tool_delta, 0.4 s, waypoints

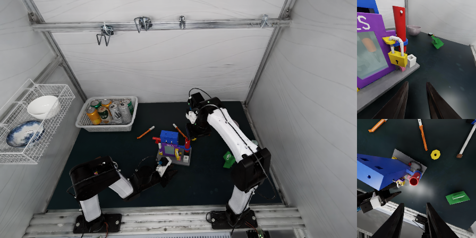R 68 662 452, -20 97 13, 93 15 33, 41. L -30 821 360, 80 29 53, 58 -10 -81, 33. Camera 879, 0 76 65, 100 1 0

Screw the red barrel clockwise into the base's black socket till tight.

R523491549480481524501 L500500500500500500499
